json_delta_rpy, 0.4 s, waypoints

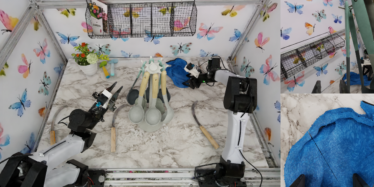R 552 -243 19, 41 66 -62, 86 -50 4, 65. L 294 131 305, 72 -61 33, -49 -78 -38, 22. Camera -106 31 835, 56 1 -83, 0 -100 -2

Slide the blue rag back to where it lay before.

{"right": {"position": {"x": -15.3, "y": -3.7, "z": 0.8}, "rotation": {"roll": -0.9, "pitch": -0.3, "yaw": 14.6}, "grip": 0.71}, "left": {"position": {"x": -0.1, "y": 0.0, "z": 0.0}, "rotation": {"roll": -0.1, "pitch": -0.1, "yaw": 0.0}, "grip": 0.25}}
